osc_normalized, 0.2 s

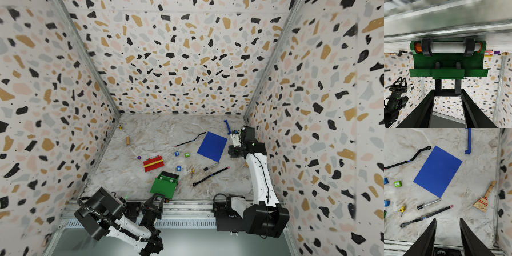R 262 -314 195, 45 6 -89, 11 -99 -1, 42. L 46 94 88, 93 -23 -30, 23 97 -1, 47. Camera -133 -52 872, 64 -3 -76, 0 -100 4

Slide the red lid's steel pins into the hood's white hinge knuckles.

[0.091, 0.105, 0.020, -0.012, 0.005, 0.160, 0.09, 0.000, 0.000, 0.000, 0.000, 0.000, 0.000, 0.95]
